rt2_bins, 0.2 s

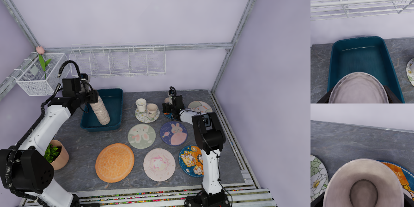R 578 -192 60, 80 15 -58, 18 -98 -1, 87. L 512 265 260, 81 -6 -58, -7 -100 0, 57. Camera -63 -49 818, 65 -4 -76, -6 -100 0

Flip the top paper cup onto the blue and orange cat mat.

0 113 142 167 164 132 131 16 127 128 137 128 130 128 116
